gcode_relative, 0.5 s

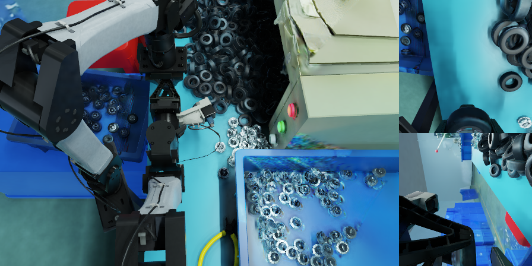R 212 380 108, 34 94 -3, -2 -3 -100, 47. L 216 391 115, 0 -1 -100, 94 -35 0, 37. Camera 142 -8 744, 14 36 -92, 93 -37 0

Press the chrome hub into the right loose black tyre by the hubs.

T1 G91 G1 X1.5 Y6.9 Z-1.1 A0.0 B0.0 C0.0 S43.6
T2 G91 G1 X0.5 Y0.1 Z-0.1 A0.0 B-0.2 C-0.1 S26.1
